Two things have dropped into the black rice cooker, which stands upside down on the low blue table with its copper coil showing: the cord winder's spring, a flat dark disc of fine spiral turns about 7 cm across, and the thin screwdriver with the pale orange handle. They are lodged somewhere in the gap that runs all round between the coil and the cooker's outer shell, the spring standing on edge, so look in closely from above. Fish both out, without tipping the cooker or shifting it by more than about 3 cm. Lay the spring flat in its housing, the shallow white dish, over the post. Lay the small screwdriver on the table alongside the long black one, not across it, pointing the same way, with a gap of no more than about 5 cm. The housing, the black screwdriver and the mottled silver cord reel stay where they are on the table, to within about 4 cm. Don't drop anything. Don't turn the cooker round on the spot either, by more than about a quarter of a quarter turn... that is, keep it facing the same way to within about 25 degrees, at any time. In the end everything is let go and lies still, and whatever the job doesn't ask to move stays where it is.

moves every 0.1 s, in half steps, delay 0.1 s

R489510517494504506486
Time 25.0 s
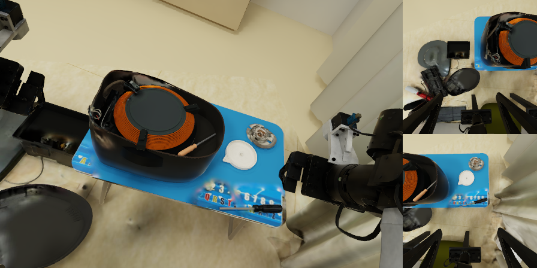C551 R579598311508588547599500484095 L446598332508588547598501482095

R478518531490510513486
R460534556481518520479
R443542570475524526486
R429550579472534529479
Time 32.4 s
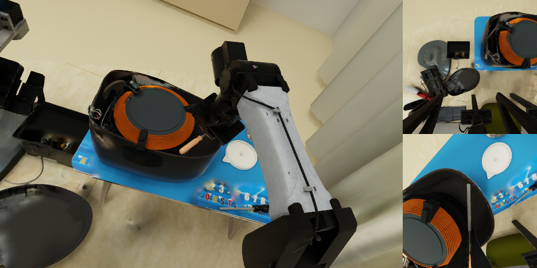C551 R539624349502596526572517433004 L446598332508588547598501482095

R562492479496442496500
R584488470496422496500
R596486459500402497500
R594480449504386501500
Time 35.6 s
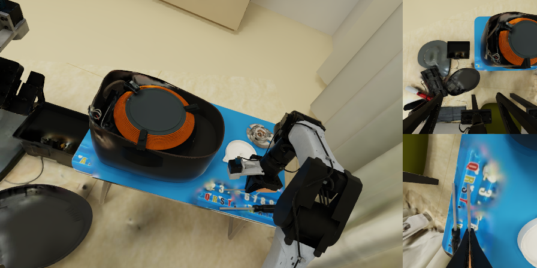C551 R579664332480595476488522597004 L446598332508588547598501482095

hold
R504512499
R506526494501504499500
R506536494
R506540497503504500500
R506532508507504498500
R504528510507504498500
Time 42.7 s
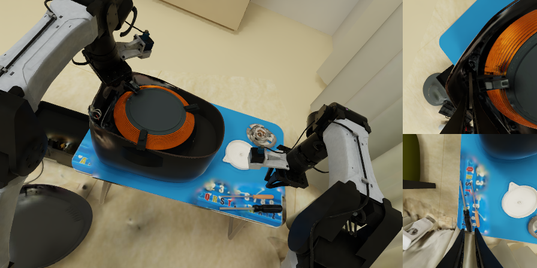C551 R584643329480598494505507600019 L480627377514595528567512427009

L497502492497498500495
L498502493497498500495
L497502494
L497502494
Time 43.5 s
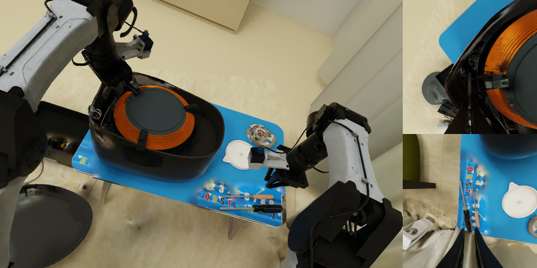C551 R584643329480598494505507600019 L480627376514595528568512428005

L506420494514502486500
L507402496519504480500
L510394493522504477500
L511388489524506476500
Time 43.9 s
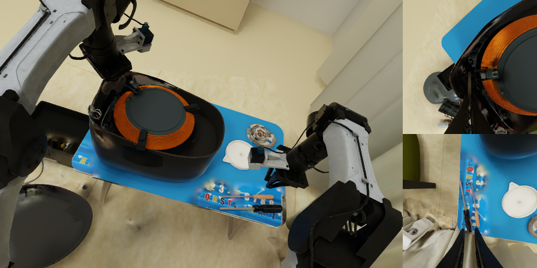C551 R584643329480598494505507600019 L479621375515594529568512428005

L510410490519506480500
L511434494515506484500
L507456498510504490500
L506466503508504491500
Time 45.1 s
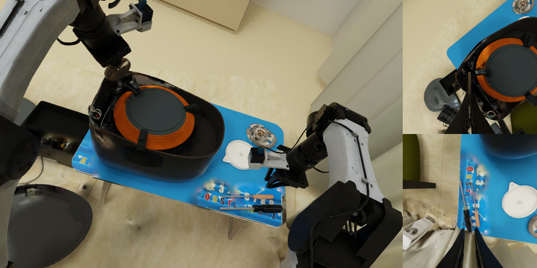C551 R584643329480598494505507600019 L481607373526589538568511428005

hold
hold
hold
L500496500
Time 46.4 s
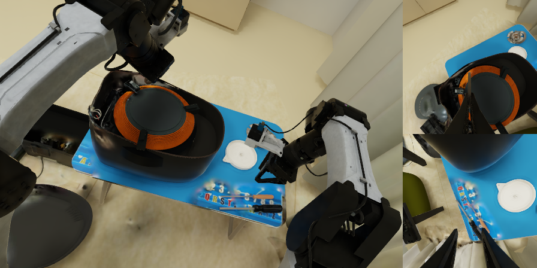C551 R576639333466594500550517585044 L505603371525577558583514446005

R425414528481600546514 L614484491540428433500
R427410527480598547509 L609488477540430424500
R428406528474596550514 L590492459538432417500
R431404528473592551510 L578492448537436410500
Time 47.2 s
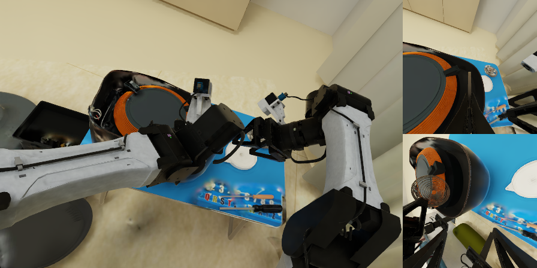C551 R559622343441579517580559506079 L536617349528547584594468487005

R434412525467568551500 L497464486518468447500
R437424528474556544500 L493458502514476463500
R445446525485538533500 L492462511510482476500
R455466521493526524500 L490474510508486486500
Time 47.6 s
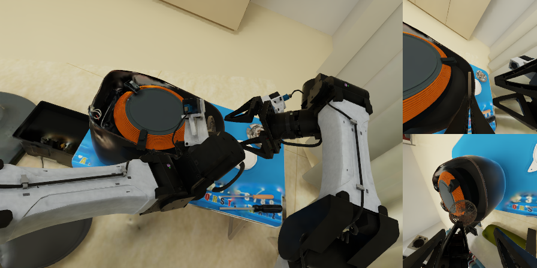C551 R550614346432570522563571469082 L538616344528536589586449493005

R473476516502516516500 L490482507506488491500
R486476512507510510500 L490486507506488494500
R493468510514504505500 L493490504504490496500
R493468507516502504500 L496492501503494497500
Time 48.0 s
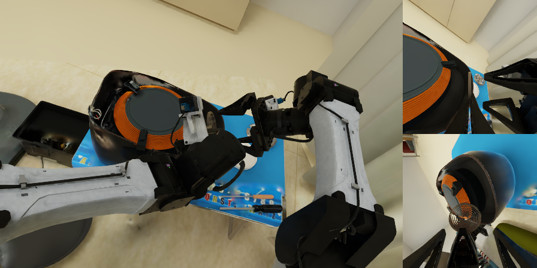C551 R546614347430567522555572458082 L538614345527534590584446495005

R493468504516500504500 L499496501
R493468504516500504500
R494472503514498505500
R496482501510498504500
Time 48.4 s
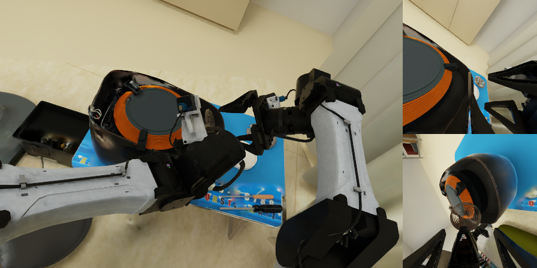C551 R546612348429566526554574460082 L536613346524532592583445498005

R499496501
R501504501
R501504501
R501502501
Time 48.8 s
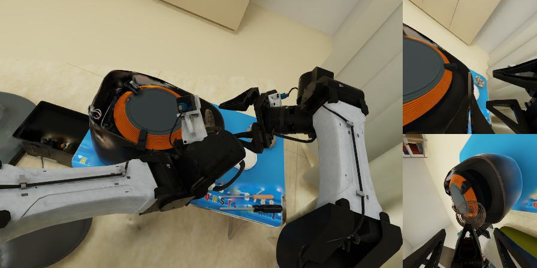C551 R545610348428564527553576463082 L536613346524532592583445498005

R503502500
R503502500
R503504500
hold
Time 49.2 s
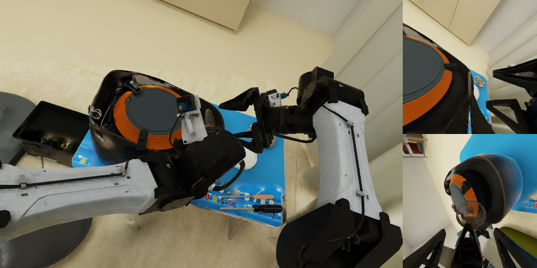C551 R545610348428564527553576463082 L536613346524532592583445498005

hold
hold
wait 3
R490516507
R476530513
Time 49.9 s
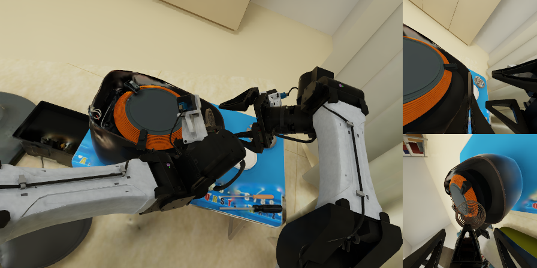C551 R545610348428564527553576464082 L536613346524532592583445497005

R468538519
R459532522
R466516523506502497496
R478508520506504497500
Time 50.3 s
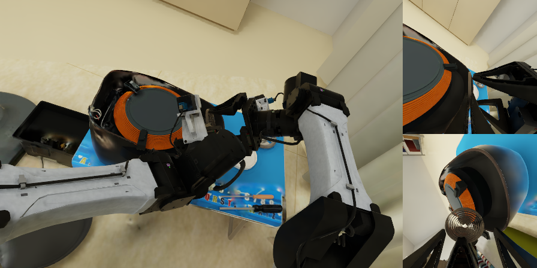C551 R541616349427564524553576462082 L537613346524532592583445497005

R488500516504504496500 L504498499
R493500510504504496500 L504496499
R496496507504504496495 L504498499
R499496504503504494495
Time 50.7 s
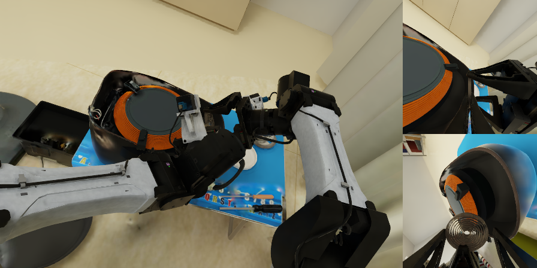C551 R538618351427563526552577462079 L536613346524532592584445498005

R499492501503502494494
R499492501503502494494
R499494501503502494494
R500496500501502496494
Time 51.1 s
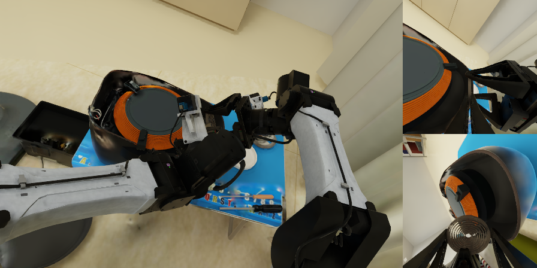C551 R538618351427563527553576463070 L537613346525532591583445497005

R500498500500500497494
R501500499500500500494
R500500500500500500495
R500500500500500500495
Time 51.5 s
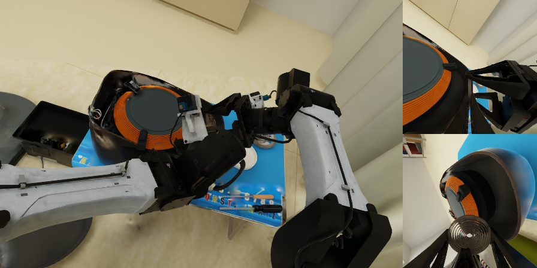C551 R538617352428564528554576463067 L537613346525532591583444497005

R500500500500500500507
hold
hold
hold
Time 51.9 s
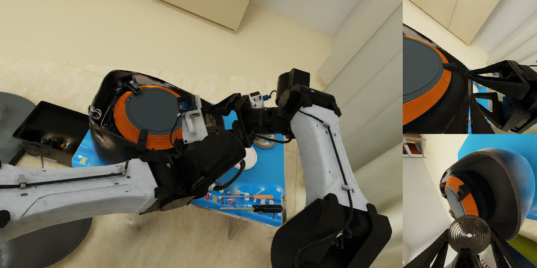C551 R538617352428564528554576463067 L537613346525532591583444497005

L499502501500498500518
L499502501500500500518
L499502501500500500512
hold
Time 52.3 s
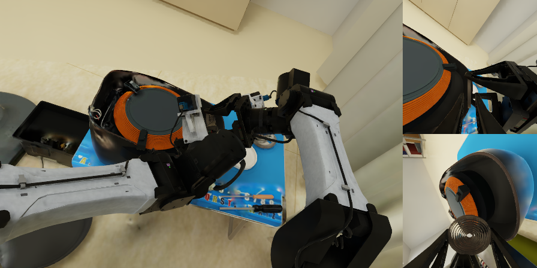C551 R538618352429565528554575463067 L537613346525532592583444497022

L499504499
L499504499
L493496479
L488488458
L478474434
L469462414
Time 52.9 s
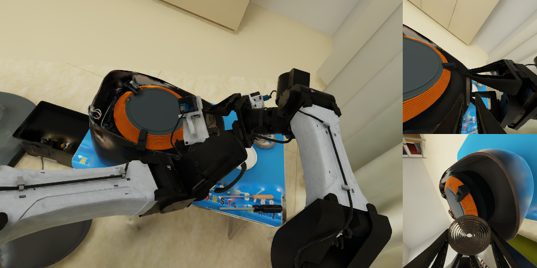C551 R538618352429565528554575463067 L537612345525531592583445496022

R517494508504500496500 L459452410
R537488519510502490500 L455454414499494501500
R574490533517504477500 L454468427496492504500
R604504545521506467500 L457476438496492507500
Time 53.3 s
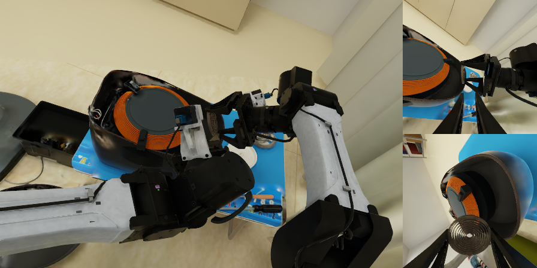C551 R540615352430565530555576465067 L535603329528530591582443493022

R628548549513506457500 L464486465496492504500
R634590549506504453500 L471488483499492501500
R628622543499498449500 L476492496499492499500
R625632538498494448500 L482492496
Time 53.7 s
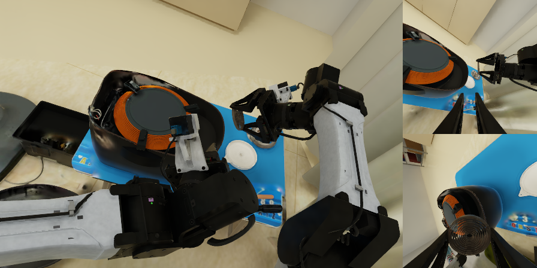C551 R557617359444573539566568469067 L533601323526531591584446495022

R615632539498488439500 L484490499
R610630539498484434500 L486488497
R594628544493480424500 L489488497
R583628544489480414500 L491490497
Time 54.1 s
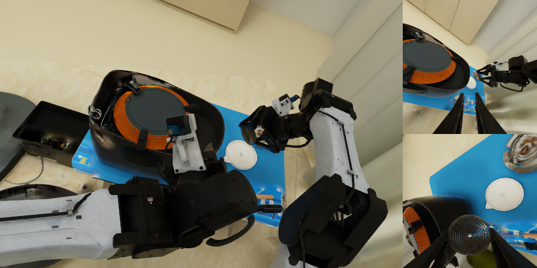C551 R572636362463586534583548470067 L531601323524532592584446497022

R563624544487480415500 L496494499
R549618539489482420500
R544606529492490439500
R543600516494496458500
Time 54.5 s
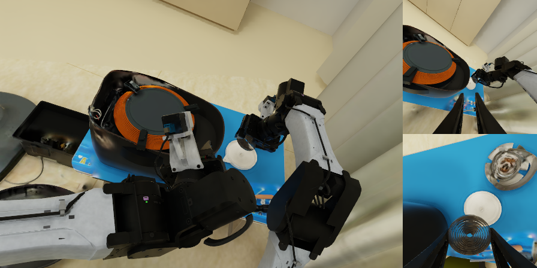C551 R577651368492596527597514479067 L530600323524531592583444498022

R540576511495500473500
R533552509498500482500
R524536510498500487500
R520532505497500492500
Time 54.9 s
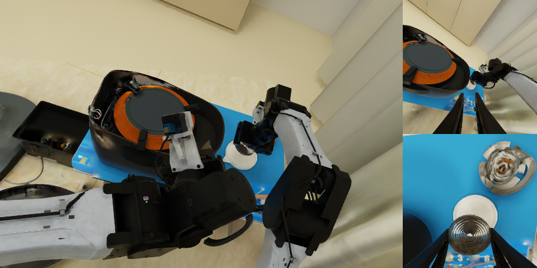C551 R579659368502597526598503480067 L530600323524531592583444498022

R517530503496500493500
R514532500496500493500
R513530498494502494500
R510522498
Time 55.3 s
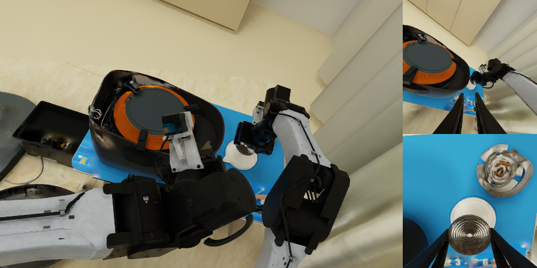C551 R581660369505596527598501480067 L530600323524531592583444498022

R507512498
hold
R501494501
R501492501
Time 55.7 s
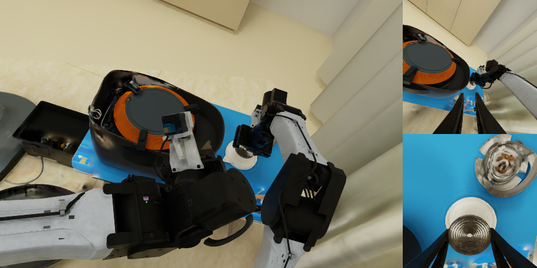C551 R582663369507597524598498480067 L530600323524531592583444498022

R501492501
R500492503
R499492501
R499492501
R500492503
R500494503
R499494501
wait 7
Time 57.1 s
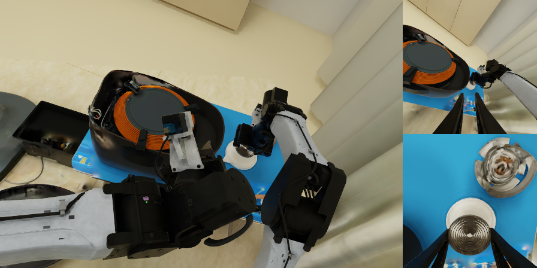C551 R582663369507597525598498480067 L530600323524531592583444497022

R501516499503500500500
R504534499
R503546497
R503542503
R503532508507498498500
R504530510507498498500
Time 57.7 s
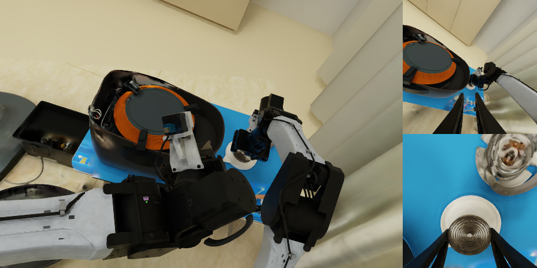C551 R581668368507597524598498480067 L530600323524531592583444497022

R502524507
R500516506
R500514506
R501514501
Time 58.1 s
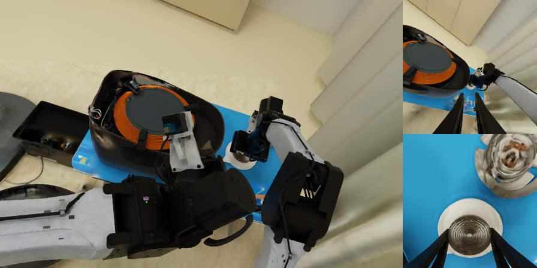C551 R582670369507596526598498480067 L530600323524531592583444497022

R500516500
R499516499
R499514499
R500508500
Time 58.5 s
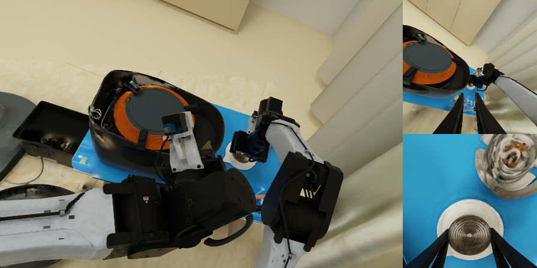C551 R582670369507596526598498480067 L530600323524531592583444497022

R500506500
R500506500
R500506497
R500504497
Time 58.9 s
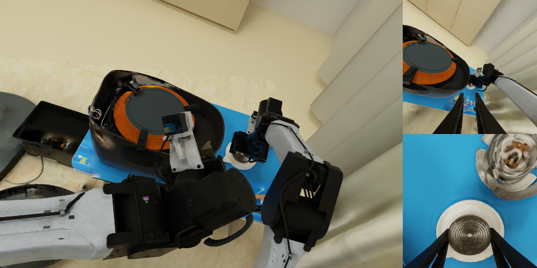C551 R582671369507596527598498481067 L530600323524531592583444497022

R500504497
R499504499
R500504497
R499504499
hold
R499502499499500501514
R501500499499502501509
hold
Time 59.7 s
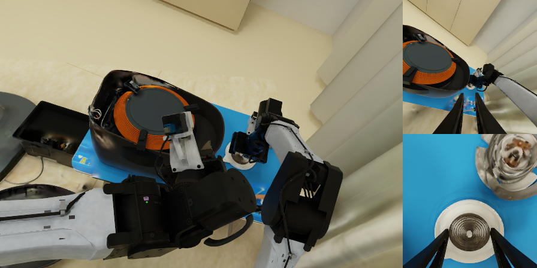C551 R582671369507596527598498480075 L530600323524531592583444497022

hold
hold
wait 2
R496474496
R497450492
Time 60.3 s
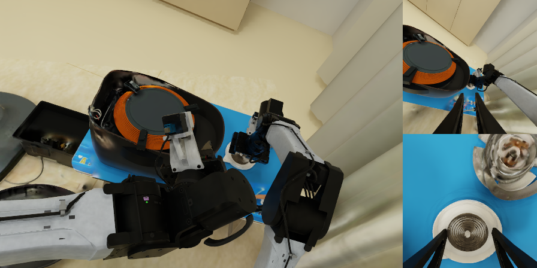C551 R583671369507596526598498480076 L530600323524531592583444497022

R496414490
R496382490
R496368490507500498500
R496362487508500497500
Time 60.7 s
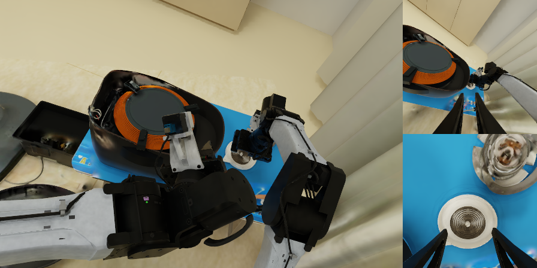C551 R583666367506597522598498480076 L530600323524531592583444497022

R496390487508500497500
R496424490507500498500
R496454490
R496462496
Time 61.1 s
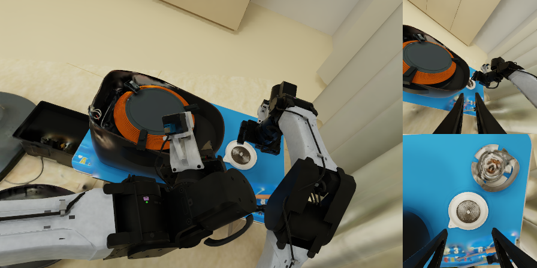C551 R582655366507597523598498480076 L530600323524531592583444497022

R499462501507500498500
R499460504510500498500
R499460504510500498500
R499464507510500498500
